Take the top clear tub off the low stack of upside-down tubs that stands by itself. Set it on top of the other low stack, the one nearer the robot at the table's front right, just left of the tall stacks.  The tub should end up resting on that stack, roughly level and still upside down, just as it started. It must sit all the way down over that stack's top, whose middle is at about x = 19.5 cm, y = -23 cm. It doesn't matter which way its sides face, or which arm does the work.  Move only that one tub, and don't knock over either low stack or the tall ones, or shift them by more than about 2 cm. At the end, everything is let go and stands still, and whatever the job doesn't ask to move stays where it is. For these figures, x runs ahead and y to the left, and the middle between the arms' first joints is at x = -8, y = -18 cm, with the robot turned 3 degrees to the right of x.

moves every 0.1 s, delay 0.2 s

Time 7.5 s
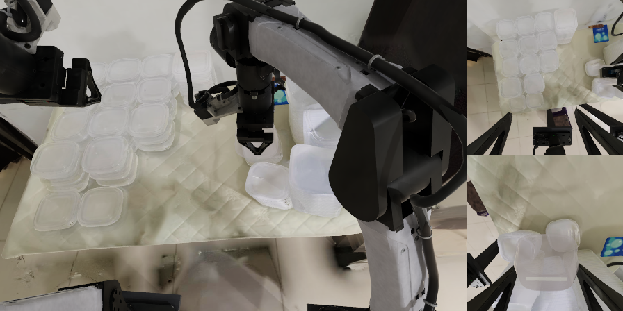C557 R510614336505600501509498600085 L437571326501588547600502495092

R505505471501515504500
R506507483501511503500
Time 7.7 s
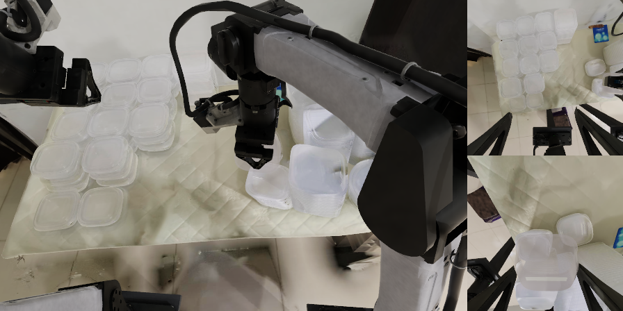C557 R511613327505600502519497598085 L437571326501588547600502495092

R502508493500505503500
R501510496499501501500
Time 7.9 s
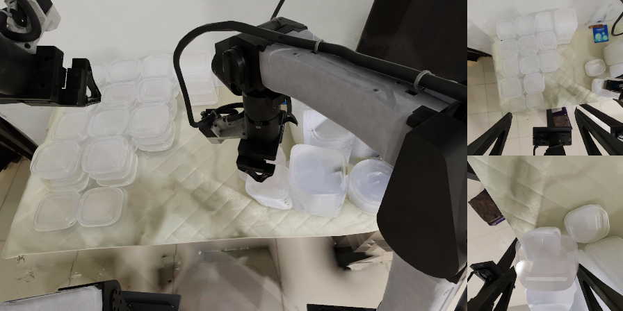C557 R513618323506600500528498596085 L437571326501588547600502495092

R499507498
R499507499499499501500
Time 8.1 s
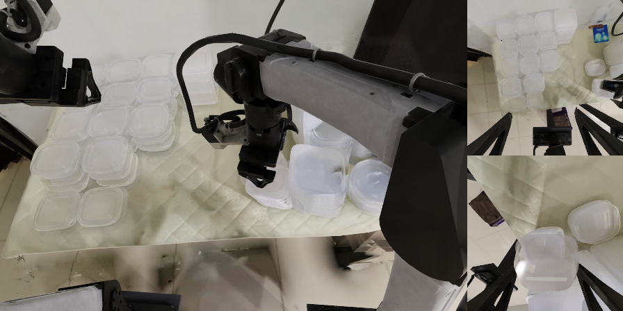C557 R513620322506600499529499596085 L437571326501588547600502495092

R499503499
hold
